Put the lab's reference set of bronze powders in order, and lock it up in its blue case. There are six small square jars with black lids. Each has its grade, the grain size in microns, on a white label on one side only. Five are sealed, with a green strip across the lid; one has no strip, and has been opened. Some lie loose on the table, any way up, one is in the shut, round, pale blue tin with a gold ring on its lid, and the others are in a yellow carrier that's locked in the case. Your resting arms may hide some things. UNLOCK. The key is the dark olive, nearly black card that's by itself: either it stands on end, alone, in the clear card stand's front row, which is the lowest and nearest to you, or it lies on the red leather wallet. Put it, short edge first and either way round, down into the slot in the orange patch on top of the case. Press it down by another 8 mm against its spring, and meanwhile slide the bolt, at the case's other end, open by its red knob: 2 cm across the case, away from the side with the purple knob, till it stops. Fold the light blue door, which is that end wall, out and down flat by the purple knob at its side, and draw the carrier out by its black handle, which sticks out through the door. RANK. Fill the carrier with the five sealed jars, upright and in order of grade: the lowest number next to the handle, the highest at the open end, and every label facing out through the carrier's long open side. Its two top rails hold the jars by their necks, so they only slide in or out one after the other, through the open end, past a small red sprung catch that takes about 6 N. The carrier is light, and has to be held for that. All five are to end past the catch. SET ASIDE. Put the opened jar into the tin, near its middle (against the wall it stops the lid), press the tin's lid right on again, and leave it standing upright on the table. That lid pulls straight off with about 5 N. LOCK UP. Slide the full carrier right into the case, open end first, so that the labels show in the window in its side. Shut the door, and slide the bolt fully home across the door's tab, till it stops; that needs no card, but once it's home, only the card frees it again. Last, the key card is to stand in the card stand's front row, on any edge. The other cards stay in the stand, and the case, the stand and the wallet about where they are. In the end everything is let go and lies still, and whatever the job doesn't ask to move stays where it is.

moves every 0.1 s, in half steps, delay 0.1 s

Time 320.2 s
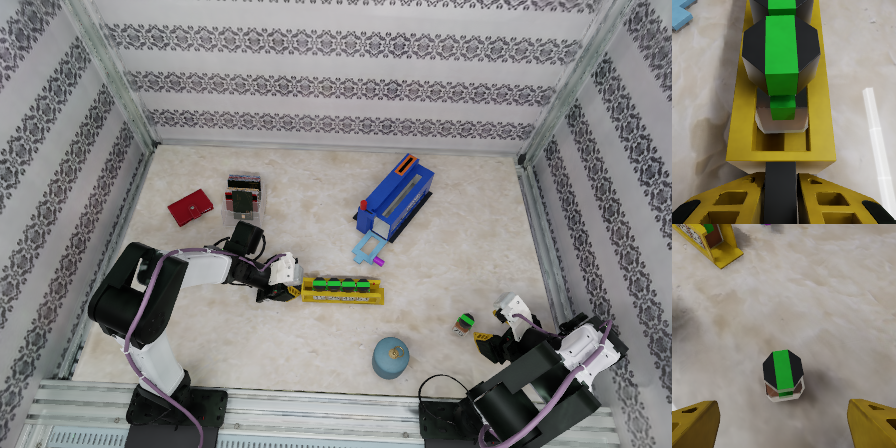C558 R583713322447564556573500569062 L481732349576565498498501400012

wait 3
R493522510500490498500
R485538521500482498500
R485540523500482498500
R485546523500486500500
R487546521502490498500
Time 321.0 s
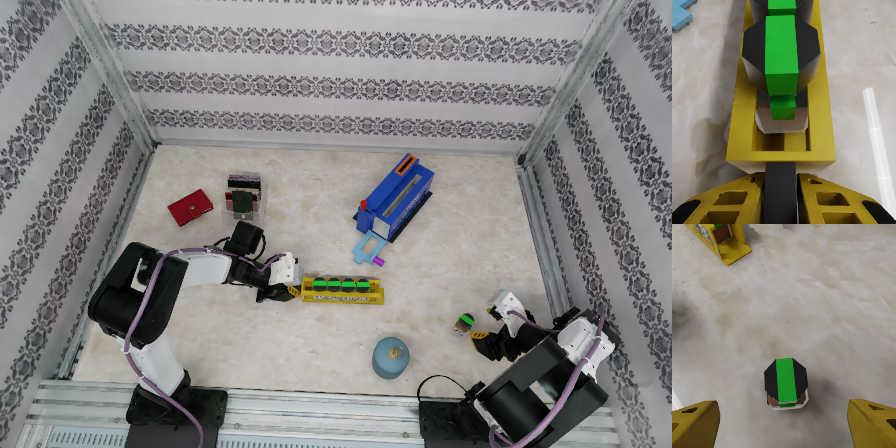C558 R581716323444564552568501573062 L481732349576565498498501400012

R485546521502490500500
R487540519502492500500
R491534518504494500500
R489528517
R487528515
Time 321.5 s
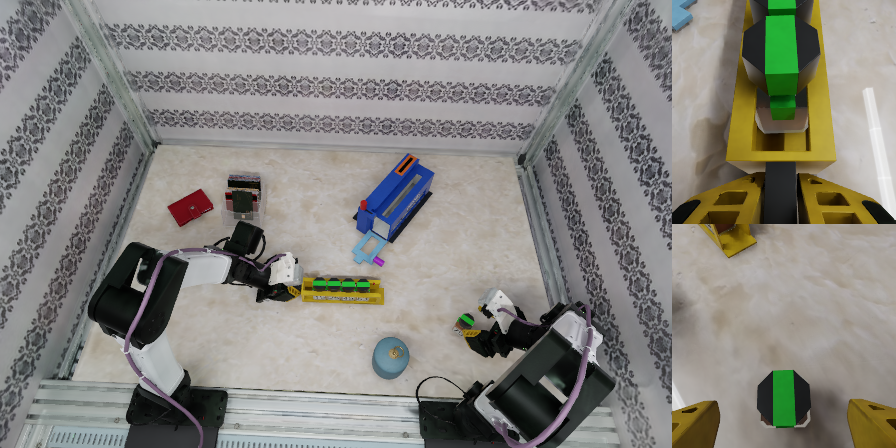C558 R579721326441565548563501577062 L481732349576565498498501400012

R485526515
R485526517
R489522515
R493516512
R495512510
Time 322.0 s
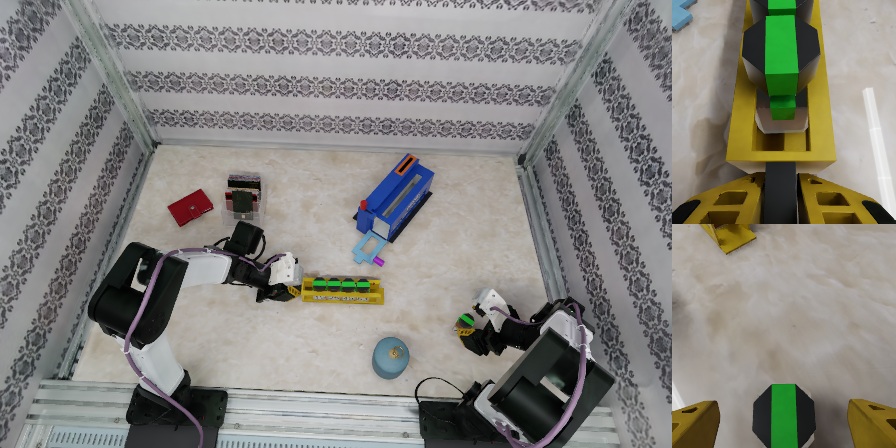C558 R577724328441566547563501578062 L481732349576565498498501400012

R492512508
R492510506
R490510505
R492508504
R494504504
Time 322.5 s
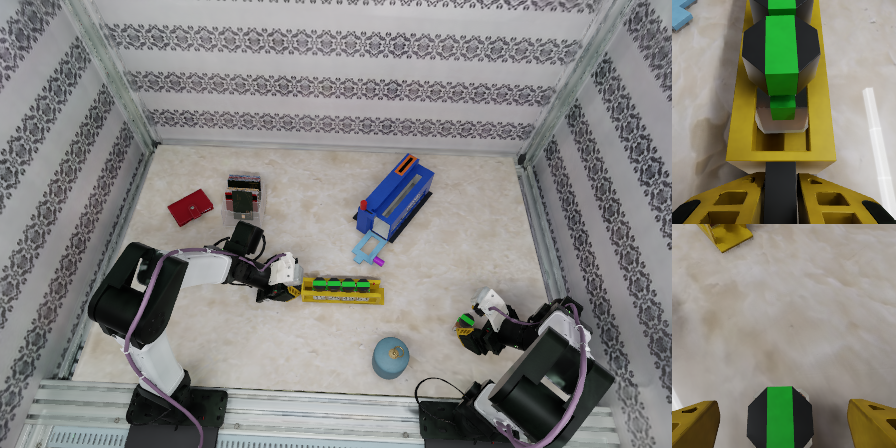C558 R577725328441565547563501578062 L481732349576565498498501400012

R498500504
hold
hold
hold
hold
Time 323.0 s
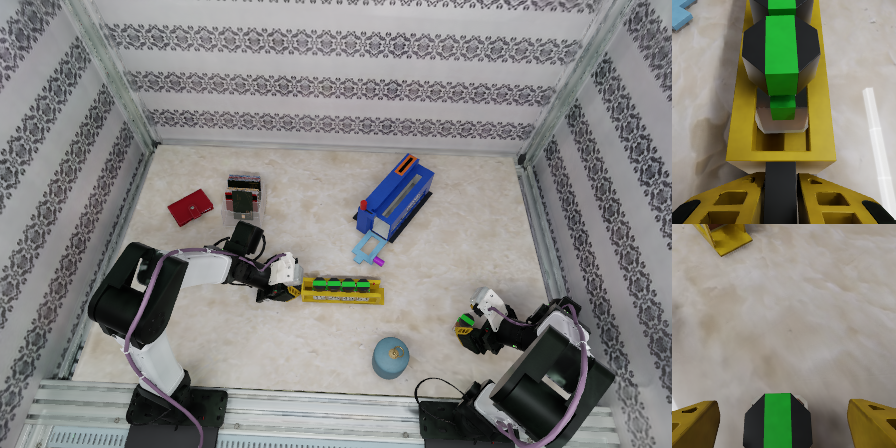C558 R576725329441564549563499578062 L481732349576565498498501400012

R500502498498500500460
R500502498498500500460
R500502498498500500460
R500500498498500500471
R500500498498500500471
